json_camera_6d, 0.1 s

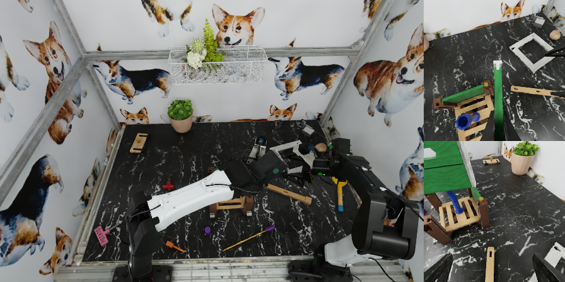R 291 96 838, -82 1 57, 39 -71 59, 94. L 142 84 746, 21 -15 97, 96 23 -17, 8. Camera 891, -1 -64 -76
{"right": {"position": [0.291, 0.096, 0.838], "rotation": [-0.406, -0.707, -0.579, 0.394, -0.707, 0.587], "gripper": 0.094}, "left": {"position": [0.142, 0.084, 0.746], "rotation": [0.194, -0.962, -0.192, 0.959, 0.227, -0.170], "gripper": 0.008}}

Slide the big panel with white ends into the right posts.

{"right": {"position": [0.291, 0.096, 0.838], "rotation": [-0.406, -0.707, -0.579, 0.393, -0.707, 0.588], "gripper": 0.094}, "left": {"position": [0.134, 0.086, 0.761], "rotation": [0.016, -0.995, -0.095, 1.000, 0.017, -0.009], "gripper": 0.000}}
